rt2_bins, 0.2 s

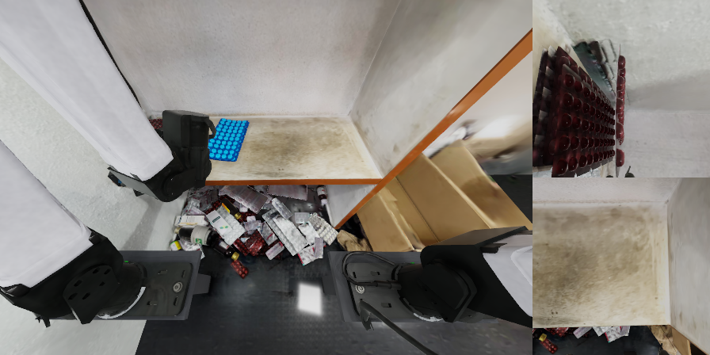R 281 -175 690, 49 -1 -87, 0 -100 1, 43. L 298 285 429, 59 80 -15, 15 7 99, 4. Camera 1 1 688, 58 1 -81, 0 -100 -1

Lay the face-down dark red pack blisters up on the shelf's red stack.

0 128 128 128 128 128 128 138 130 126 128 132 133 128 255
